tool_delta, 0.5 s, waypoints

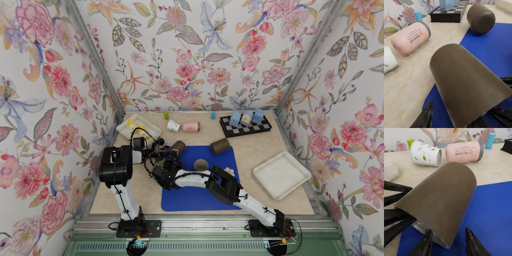R -100 853 479, 14 36 92, 99 3 -16, 39. L -148 839 529, 82 37 43, 44 6 -90, 39. Camera 883, -1 77 64, 100 1 0

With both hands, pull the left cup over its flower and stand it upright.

R502502504500501501501 L492504501499499498501
